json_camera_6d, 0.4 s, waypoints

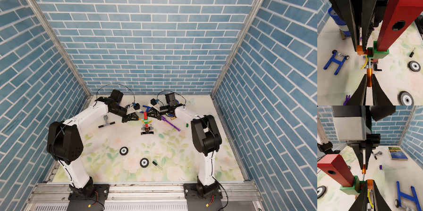R -75 57 775, -96 22 15, -7 -75 65, 11. L -140 84 771, 71 41 57, 8 76 -64, 11. Camera 801, 1 -64 -77
{"right": {"position": [-0.075, 0.057, 0.775], "rotation": [-0.258, -0.619, -0.742, -0.070, -0.754, 0.653], "gripper": 0.011}, "left": {"position": [-0.140, 0.084, 0.771], "rotation": [0.702, -0.498, -0.509, 0.077, 0.763, -0.642], "gripper": 0.011}}

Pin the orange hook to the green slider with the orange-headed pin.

{"right": {"position": [-0.075, 0.057, 0.775], "rotation": [-0.256, -0.614, -0.747, -0.062, -0.761, 0.646], "gripper": 0.000}, "left": {"position": [-0.121, 0.082, 0.772], "rotation": [0.699, -0.491, -0.520, 0.062, 0.766, -0.640], "gripper": 0.000}}
